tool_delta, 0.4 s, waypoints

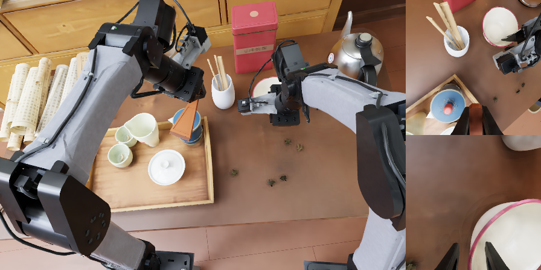R 100 675 394, -16 94 30, 2 -30 95, 33. L -85 510 366, 37 90 23, 83 -21 -52, 15. Camera 714, -13 89 45, 99 15 0

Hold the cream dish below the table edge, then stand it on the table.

R499498500500499500501 L500500500500500500485
